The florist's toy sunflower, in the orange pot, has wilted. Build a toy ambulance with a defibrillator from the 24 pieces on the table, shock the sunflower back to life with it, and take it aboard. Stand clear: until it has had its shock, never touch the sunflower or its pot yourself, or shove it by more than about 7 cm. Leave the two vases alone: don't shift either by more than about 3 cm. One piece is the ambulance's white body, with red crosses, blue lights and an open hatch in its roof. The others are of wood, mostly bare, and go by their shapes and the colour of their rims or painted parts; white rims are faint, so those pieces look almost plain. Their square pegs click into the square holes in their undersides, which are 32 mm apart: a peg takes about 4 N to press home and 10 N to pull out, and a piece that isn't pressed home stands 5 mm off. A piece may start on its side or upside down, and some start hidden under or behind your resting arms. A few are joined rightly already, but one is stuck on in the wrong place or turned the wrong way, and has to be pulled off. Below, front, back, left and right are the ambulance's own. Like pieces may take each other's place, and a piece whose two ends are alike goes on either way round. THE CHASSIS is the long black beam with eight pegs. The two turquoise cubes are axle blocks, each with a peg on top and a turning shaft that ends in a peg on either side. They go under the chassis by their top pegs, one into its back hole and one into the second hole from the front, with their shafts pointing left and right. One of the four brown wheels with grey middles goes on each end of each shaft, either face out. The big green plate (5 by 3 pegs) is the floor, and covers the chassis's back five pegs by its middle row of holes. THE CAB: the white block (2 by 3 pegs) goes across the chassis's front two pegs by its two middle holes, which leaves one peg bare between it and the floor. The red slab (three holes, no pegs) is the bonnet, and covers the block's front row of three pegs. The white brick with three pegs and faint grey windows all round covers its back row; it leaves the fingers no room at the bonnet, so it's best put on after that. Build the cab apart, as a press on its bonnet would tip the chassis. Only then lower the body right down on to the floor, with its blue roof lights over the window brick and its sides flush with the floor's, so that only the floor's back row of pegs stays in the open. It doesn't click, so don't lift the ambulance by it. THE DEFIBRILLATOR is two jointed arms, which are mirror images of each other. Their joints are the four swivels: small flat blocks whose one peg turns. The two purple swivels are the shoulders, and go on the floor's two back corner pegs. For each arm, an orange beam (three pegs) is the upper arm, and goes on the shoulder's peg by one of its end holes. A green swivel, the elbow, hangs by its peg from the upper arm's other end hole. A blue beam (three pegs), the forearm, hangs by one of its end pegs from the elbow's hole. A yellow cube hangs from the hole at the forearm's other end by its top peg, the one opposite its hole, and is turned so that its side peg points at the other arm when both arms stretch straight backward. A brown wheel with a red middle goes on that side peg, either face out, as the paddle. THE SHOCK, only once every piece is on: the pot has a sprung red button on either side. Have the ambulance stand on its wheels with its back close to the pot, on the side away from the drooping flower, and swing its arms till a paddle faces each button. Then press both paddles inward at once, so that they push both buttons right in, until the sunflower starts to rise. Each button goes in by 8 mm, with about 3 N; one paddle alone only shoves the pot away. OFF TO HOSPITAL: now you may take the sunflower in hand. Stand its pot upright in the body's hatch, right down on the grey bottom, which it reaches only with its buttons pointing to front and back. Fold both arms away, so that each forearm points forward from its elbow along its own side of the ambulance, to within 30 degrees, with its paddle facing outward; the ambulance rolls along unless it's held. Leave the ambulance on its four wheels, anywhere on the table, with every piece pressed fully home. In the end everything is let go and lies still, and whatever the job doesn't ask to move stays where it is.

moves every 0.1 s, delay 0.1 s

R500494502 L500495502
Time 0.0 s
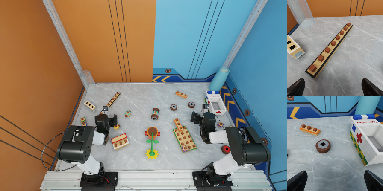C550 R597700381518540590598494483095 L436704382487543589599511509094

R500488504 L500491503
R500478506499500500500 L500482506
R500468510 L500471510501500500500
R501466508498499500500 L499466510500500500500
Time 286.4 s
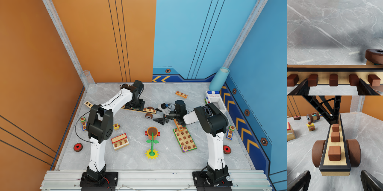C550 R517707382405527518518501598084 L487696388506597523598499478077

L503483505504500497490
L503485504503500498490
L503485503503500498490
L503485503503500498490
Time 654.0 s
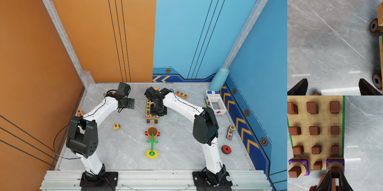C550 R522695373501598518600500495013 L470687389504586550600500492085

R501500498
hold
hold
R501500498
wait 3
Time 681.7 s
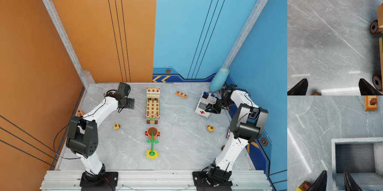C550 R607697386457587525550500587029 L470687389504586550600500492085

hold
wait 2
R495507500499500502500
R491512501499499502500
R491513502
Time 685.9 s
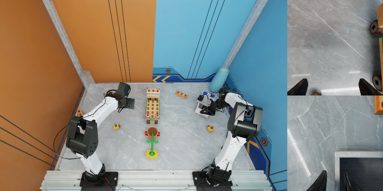C550 R601705388455586524548501588013 L470687389504586550600500492085

R501500501500501500488
R501500500499501500494
R500500500499501500494
R500500500499501500494
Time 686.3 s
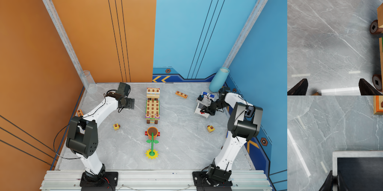C550 R601705388455586524548501588007 L470687389504586550600500492085

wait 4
R501490502500501500494
R500480503501500500494
R487470501502497499494
R475462501504494499494
R462461498506491499494
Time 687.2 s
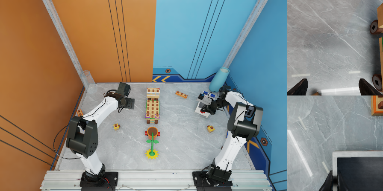C550 R600703388454586522549504587007 L470687389504586550600500492085

R456459497507490498494
R462460499509491498494
R463464497508492498494
R463469495506493499494
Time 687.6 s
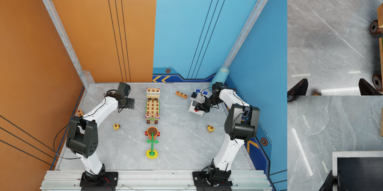C550 R586695387452586519540503592007 L470687389504586550600500492085

R466472495506493499494
R464471494506493499494
R463470494506493499494
R466470495507493498494
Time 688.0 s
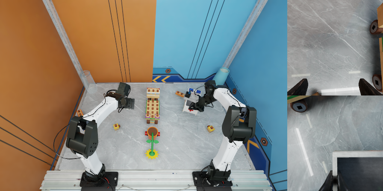C550 R575692385450586515535504594007 L470687389504586550600500492085

R464469496507492498494
R464466497508493498494
R468467499509494498494
R467467498509493498494
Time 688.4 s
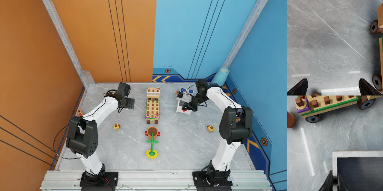C550 R560688382449585509526505596007 L470687389504586550600500492085

R466467497508493498494
R469468498508494498494
R466469498508493499494
R465471497507493499494
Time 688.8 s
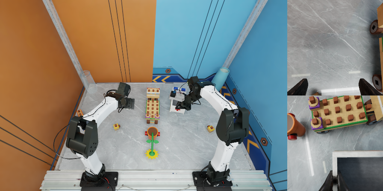C550 R549683379448585506519505598007 L470687389504586550600500492085

R469473498507494498494
R466476497507493498494
R467481497505494498494
R469484498504494498494
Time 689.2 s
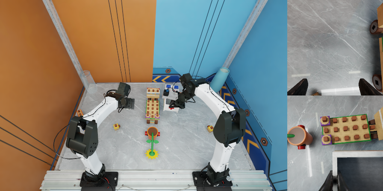C550 R537676377447585504512503599007 L470687389504586550600500492085

R472489500505495498494
R477492502505496498494
R481495503505497498494
R484494506506498499494
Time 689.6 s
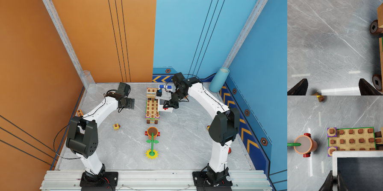C550 R528675375448585501508504600007 L470687389504586550600500492085

R487494506506498499494
R489494507507499499494
R489494508507499499494
R490495508507499500494
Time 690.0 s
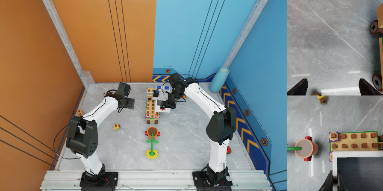C550 R525676374448586499507505600007 L470687389504586550600500492085

R489496510508499500494
R490496511508499500494
R491494511509498500494
R493493511509498500494
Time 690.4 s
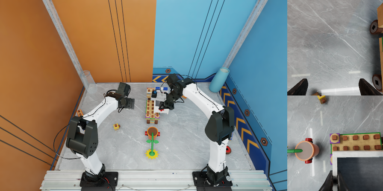C550 R523677374449586498508507599007 L470687389504586550600500492085

R495491511509498501494
R495490512509498501494
R495490512509498501494
R496490511509498501494
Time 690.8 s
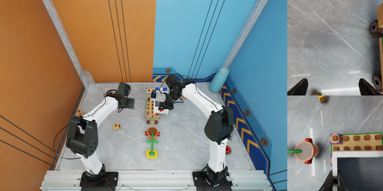C550 R523678374449586498508507599007 L470687389504586550600500492085

R496491510509498501494
R496491510509498501494
R496491510509498501494
R496491510509498501494
R497491510509498501494
R497491508508499501494
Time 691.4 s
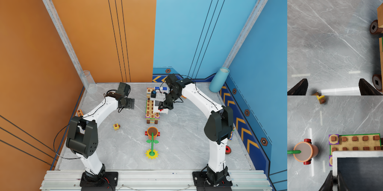C550 R523678375449586499508505600007 L470687389504586550600500492085

R498492506506499500494
R498492504505499500494
R498492503505499500494
R498492503505499501494
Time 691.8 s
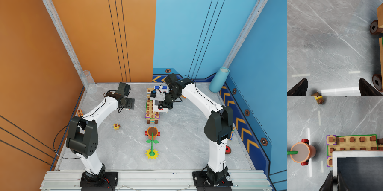C550 R522678376449586501508503600007 L470687389504586550600500492085

R499492503505499501494
R499492503504499501494
R499492502504499501494
R499492502504499501494
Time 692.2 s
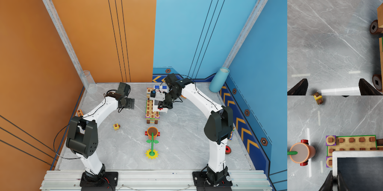C550 R522678376449586502508502600007 L470687389504586550600500492085

R499492502504499501494
R499492502504499501494
R500492502504499500494
R499492502504499500494
R499492501504499501494
R499492501504499501494
R499492501504499501494
R500492501503499501494
R500493500503499501494
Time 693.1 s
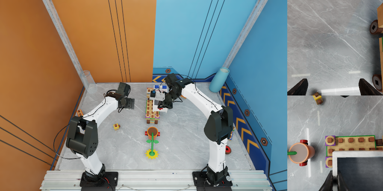C550 R522678377449586502508502600007 L470687389504586550600500492085

R500492500503499501494
R492493501
R485494502502499500494
R477494503
R474497504501499499494
R478504503
R483507503497501497494
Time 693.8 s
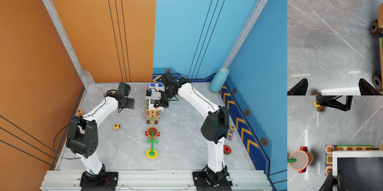C550 R513675378448585504505498600007 L470687389504586550600500492085

R490506502497502497494
R496507503498502497494
R500508503
R501509505
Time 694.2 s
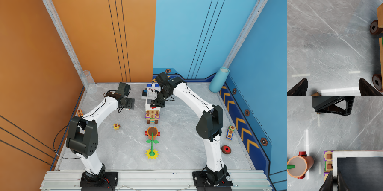C550 R510677378449586502506501600007 L470687389504586550600500492085

R501508505
R500508505
R501508505
R501509506
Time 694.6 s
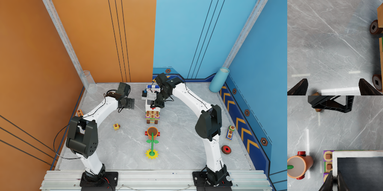C550 R510679379450587501506502600007 L470687389504586550600500492085

R501509506
R501509504
R502508503
R502508503
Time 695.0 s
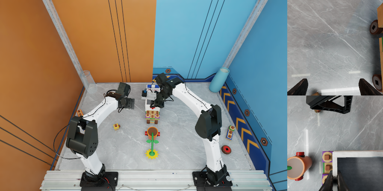C550 R510679379449586502506501600007 L470687389504586550600500492085

R502508503
R502508503
R502508503
R502508503
R502508503
R502508502
R502506501
R501502501
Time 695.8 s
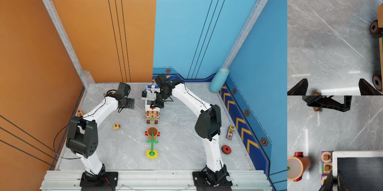C550 R510681380450587502506501600007 L470687389504586550600500492085

hold
hold
hold
R501500501
R501501501
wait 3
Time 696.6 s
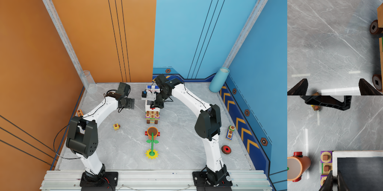C550 R510682380450587502506501600007 L470687389504586550600500492085

hold
hold
hold
hold
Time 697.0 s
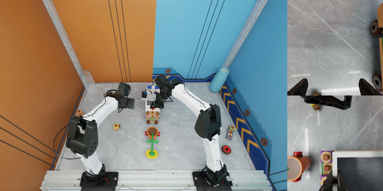C550 R510682380451587502506501600007 L470687389504586550600500492085

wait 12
R501501500
R501504501
R501506501
R500506501
R500505502
R501504501
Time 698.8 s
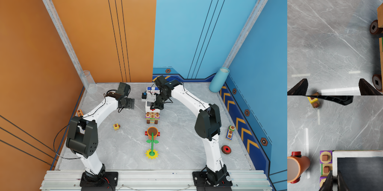C550 R510686380451587502506502600007 L470687389504586550600500492085

R502504499
R503504498499500500494
R503502496
R504504495497501499494
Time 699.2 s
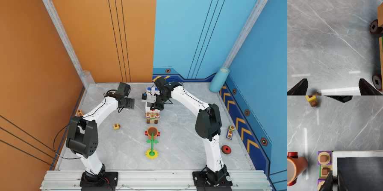C550 R510687380451587502506501600007 L470687389504586550600500492085

R505506493496501498494
R504506493496501498494
R504506494496500498494
R504504495497500498494
